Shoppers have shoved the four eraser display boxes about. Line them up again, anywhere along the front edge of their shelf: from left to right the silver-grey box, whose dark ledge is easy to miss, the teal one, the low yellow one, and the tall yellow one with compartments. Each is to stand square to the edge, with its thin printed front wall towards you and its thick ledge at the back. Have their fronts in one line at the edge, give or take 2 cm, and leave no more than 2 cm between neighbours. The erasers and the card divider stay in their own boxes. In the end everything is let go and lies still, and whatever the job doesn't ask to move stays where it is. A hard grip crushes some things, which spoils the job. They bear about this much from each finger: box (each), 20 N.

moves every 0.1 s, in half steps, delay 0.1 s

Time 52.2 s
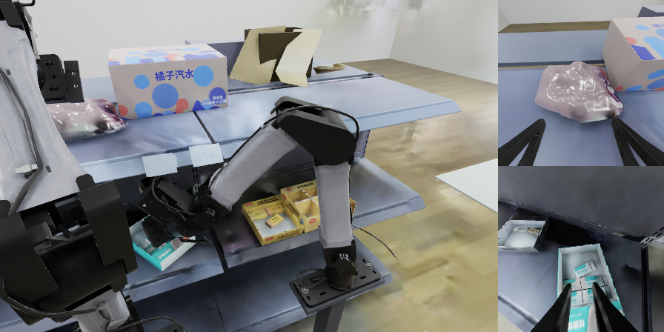C532 R441623377442556559571500570031 L412539370471552581594502533092

R445518476497480501500
R456524481498482499500
R462530483498484499500
R458532486498486499500
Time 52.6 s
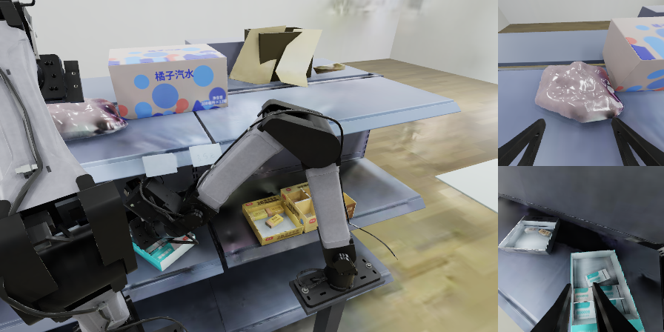C532 R434624375438556555567501575031 L412539370471552581594502533092

R462532487498486499500
R472524489498488499500
R478524491498490499500
R480528492499492497500
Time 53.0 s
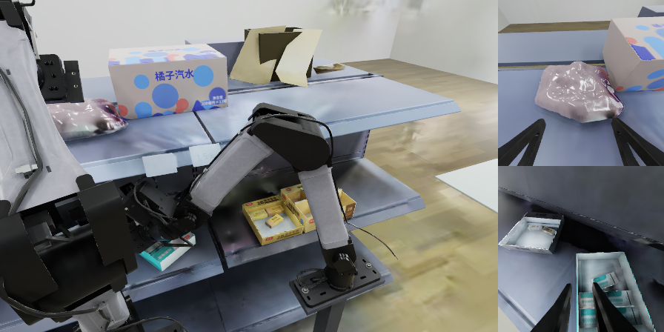C532 R431627374437557552564501577031 L412539370471552581594502533092

R481534493499492497500
R484538492500492496500
R486534492500492496500
R486528492499492497500
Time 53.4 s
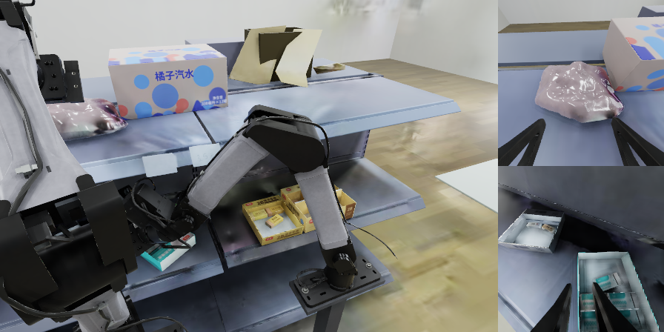C532 R430629374437558552563500577031 L412539370471552581594502533092

R486520492498494499500
R486518492498494499500
R488520493498494499500
R490522494498494499500
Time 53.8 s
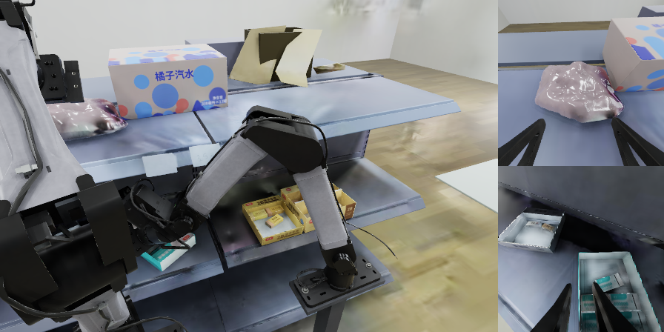C532 R429629374437558551563500578031 L412539370471552581594502533092

R492520493
R493510495
R496502499
hold
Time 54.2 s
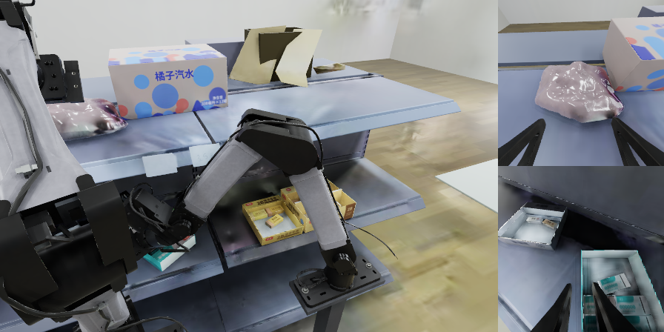C532 R428632373436559549561500579031 L412539370471552581594502533092

hold
hold
R503504499
R504504500
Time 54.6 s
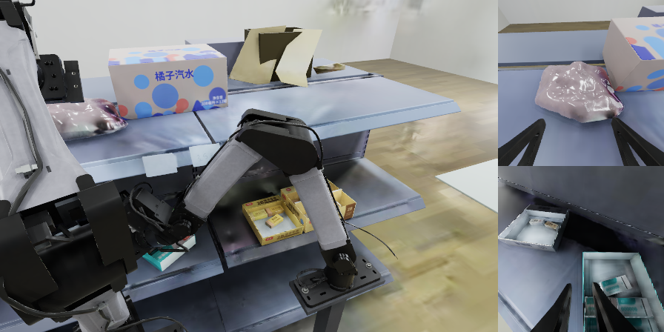C532 R428632373435558549561500579031 L412539370471552581594502533092

R504504501
R504504501
R504504500
R504504500
R506514500500502496500
R509522499500502494500
R509524499499502491500
R509524499499502491500
R508520501501504492500
R508522501501504492500
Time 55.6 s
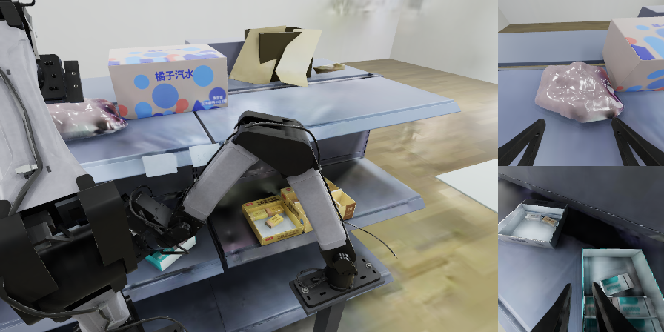C532 R428634373437560549561499579031 L412539370471552581594502533092

R508518501501504492500
R508516501500504494500
R507514498500504494500
R506512500500504494500
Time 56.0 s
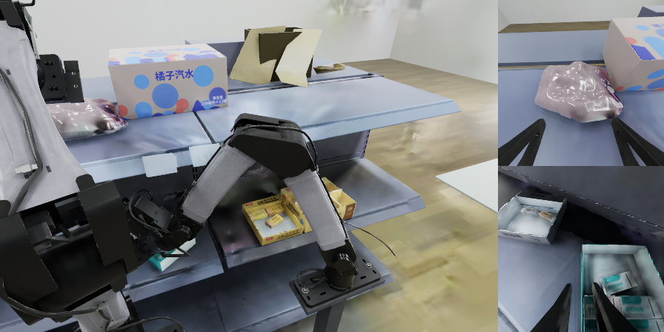C532 R428637373438561549561498579031 L412539370471552581594502533092

R506510500500504494500
R504504500
R504500500
R504500500
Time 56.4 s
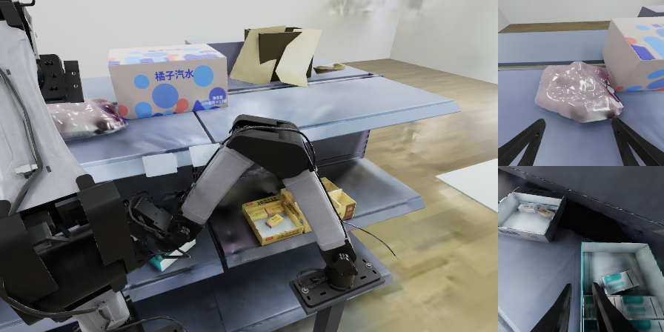C532 R429638373439562549561497579031 L412539370471552581594502533092

R504500500
hold
hold
R503500499500502500474
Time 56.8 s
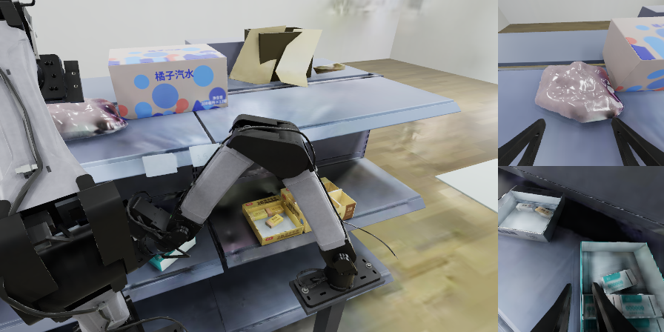C532 R429638373440563550561496579031 L412539370471552581594502533092

R502500501500500500474
R502500501500500500487
hold
hold
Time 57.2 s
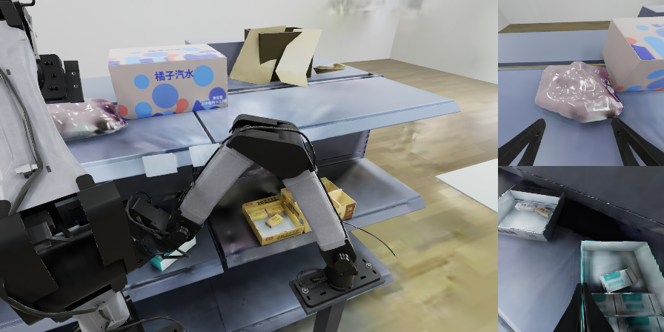C532 R429639373441563550562496578003 L412539370471552581594502533092

hold
R500494500
R500486500
R500480500
R500472500
R500474500
R500474500
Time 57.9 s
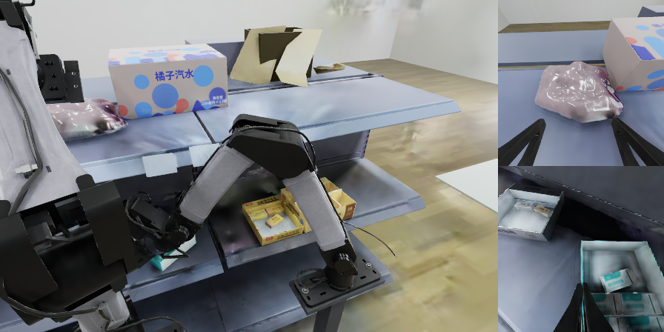C532 R429639373441564550562496578003 L412539370471552581594502533092

R499474502
R500474500
R500474500
R499474502
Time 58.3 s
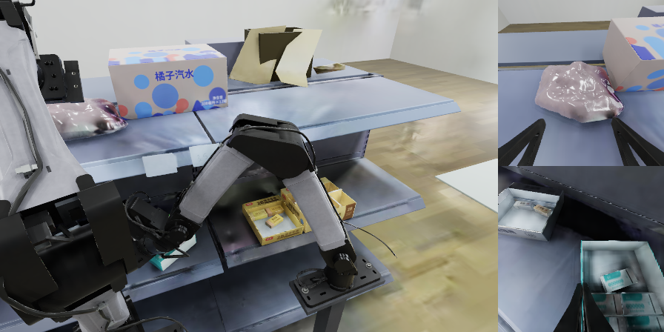C532 R430639373442564550562495578003 L412539370471552581594502533092

R497474501
R493476502502500507500
R489478500501500509500
R489484500502500507500
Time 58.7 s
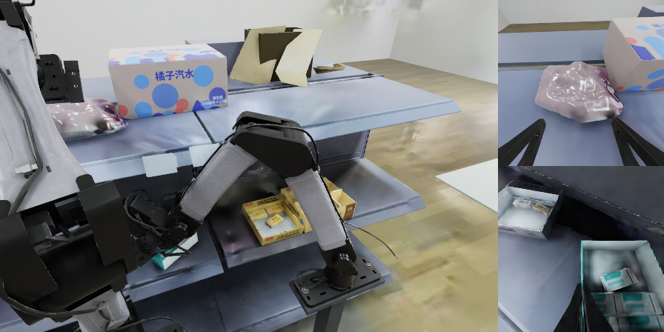C532 R431637373443565550562494578003 L412539370471552581594502533092

R491488501502500507500
R491490501
R491490501
R491490501
R493492502
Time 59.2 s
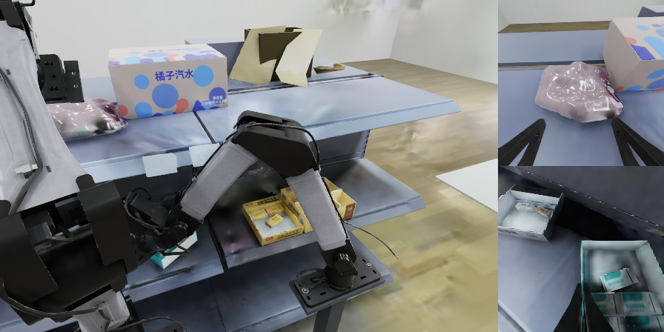C532 R430636373442564550562495578003 L412539370471552581594502533092

R496494500
R497496501
hold
hold
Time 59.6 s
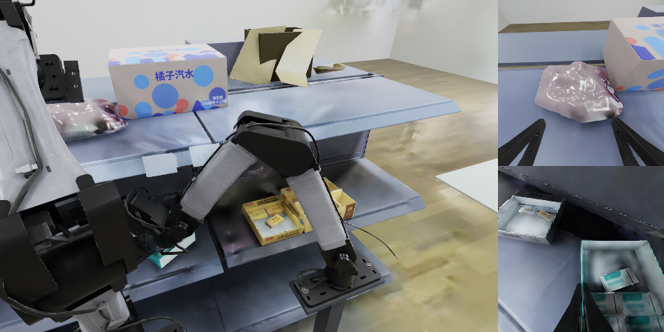C532 R429635373440563550562497578003 L412539370471552581594502533092

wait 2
R517492489501490498500
R530482479501482498500
R547480473499470497500
R550486470496460499500
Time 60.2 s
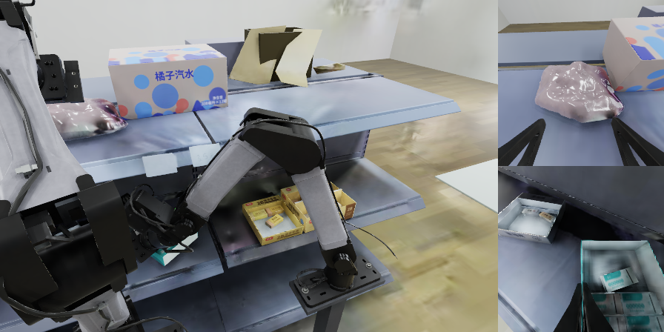C532 R432632372439562549560495580003 L412539370471552581594502533092

R556502472497450497500
R560514478497444497500
R563518486497440497500
R562518485496436499500
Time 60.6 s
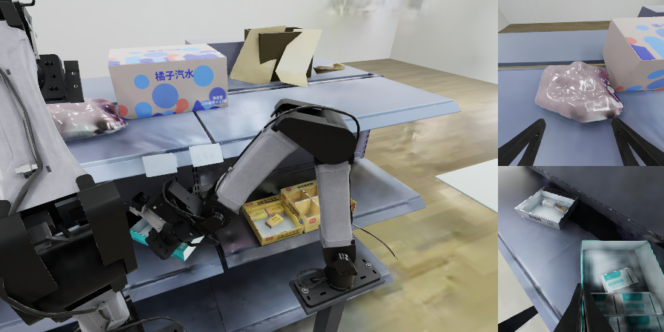C532 R443630369431563536542495591003 L412539370471552581594502533092

R559514476496434500500
R559512469495432502500
R564510463493430502500
R567508460493428502500
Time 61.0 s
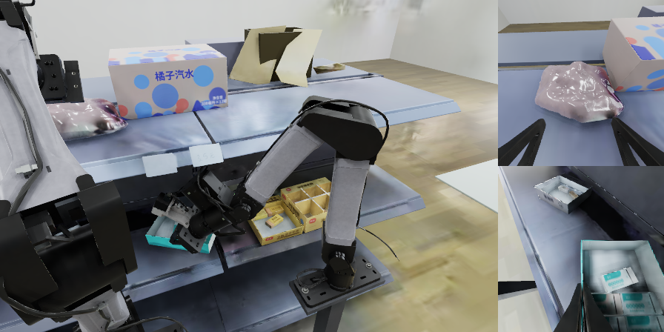C532 R455632370425564518518494598003 L412539370471552581594502533092

R574506454493426502500
R584514445490426498500
R569522443490440494500
R566532436487442495500
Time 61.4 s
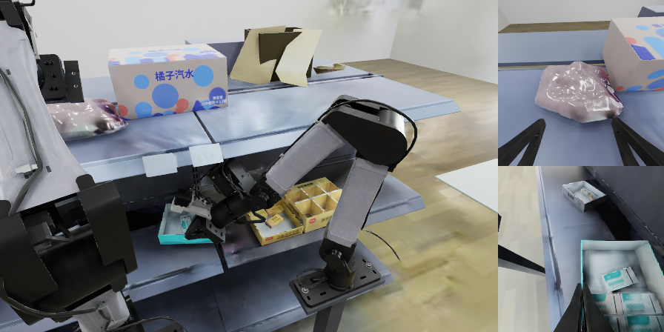C532 R464629371421561500493491599003 L412539370471552581594502533092

R562536434485444494500
R564534439484450496500
R557532453484460496500
R546530460486468499500
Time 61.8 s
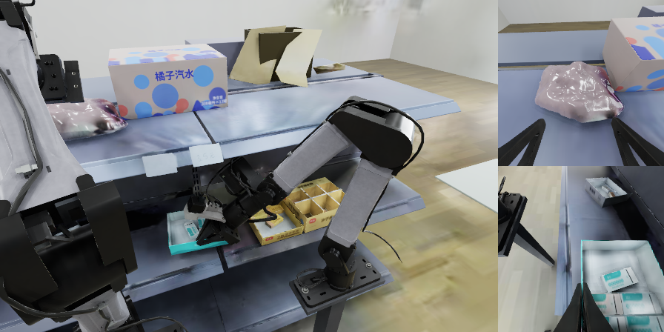C532 R471631367423562485473490596003 L412539370471552581594502533092

R538530468484476498500
R532532467483484495500
R528536468479488494500
R525540469478492491500
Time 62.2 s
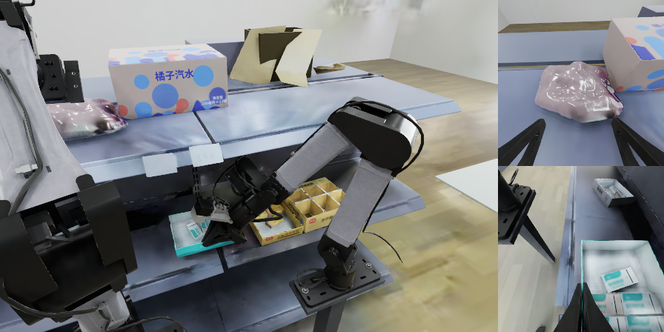C532 R474633367424562482467487594003 L412539370471552581594502533092

R522540472478496491500
R518540475478496491500
R515534478479496494500
R512528479481496495500
